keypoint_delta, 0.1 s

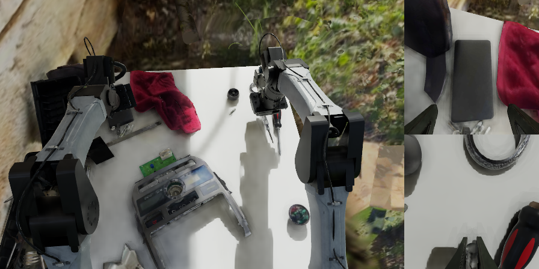R 195 704 480, -3 98 18, 98 -1 18, 13. L -271 641 476, -21 80 56, 94 0 35, 85. Camera 723, 0 87 49, 100 0 0

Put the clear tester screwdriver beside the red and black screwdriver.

R500500500486500498514500503 L499506503505500501497500498
